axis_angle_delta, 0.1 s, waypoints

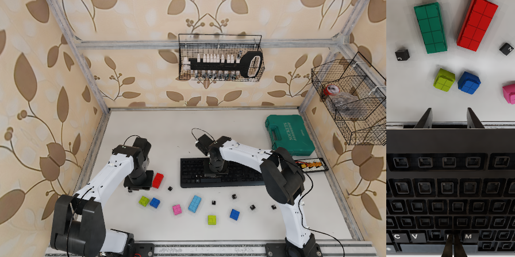R 313 -34 28, 6 1 -100, 2 -100 -1, 1. L 218 261 103, -2 0 -100, -1 -100 0, 36. Camera -123 52 905, 63 1 -78, 0 -100 -1

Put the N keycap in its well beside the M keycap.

right position: -0.1 0.0 1.5; rotation: -0.78 0.62 -0.07 0.5; gripper: 0.1
left position: 0.1 0.0 -0.1; rotation: -0.10 -0.80 0.59 0.8; gripper: 3.6
